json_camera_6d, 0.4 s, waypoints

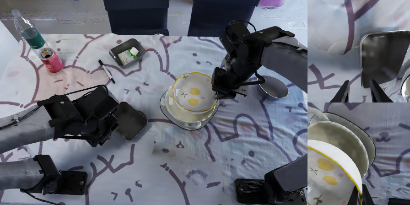R 204 -22 687, -18 45 88, 96 29 5, 6. L -138 91 696, 23 26 94, 64 -77 6, 34. Camera 737, -2 -46 -89
{"right": {"position": [0.204, -0.022, 0.687], "rotation": [0.230, -0.846, 0.481, 0.956, 0.288, 0.049], "gripper": 0.006}, "left": {"position": [-0.138, 0.091, 0.696], "rotation": [-0.735, -0.585, 0.344, 0.639, -0.767, 0.061], "gripper": 0.034}}

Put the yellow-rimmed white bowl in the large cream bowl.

{"right": {"position": [0.191, -0.010, 0.723], "rotation": [0.279, -0.861, 0.425, 0.935, 0.344, 0.084], "gripper": 0.000}, "left": {"position": [-0.141, 0.089, 0.702], "rotation": [-0.749, -0.584, 0.313, 0.633, -0.771, 0.075], "gripper": 0.034}}
